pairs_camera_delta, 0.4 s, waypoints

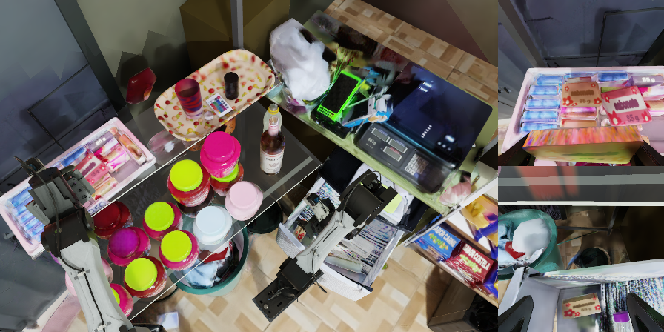R 203 164 1320, -59 -20 78, 69 -63 36, 91. L -455 57 902, -55 -24 80, 73 -61 31, 84. Camera 1231, 0 -45 -89

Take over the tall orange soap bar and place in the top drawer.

R: position x=-14 y=-39 z=-90 rotation rx=-0.7 ry=+2.9 rz=-0.7 grip=-4 | L: position x=+13 y=+4 z=-7 rotation rx=+0.0 ry=+0.1 rz=+0.0 grip=-40
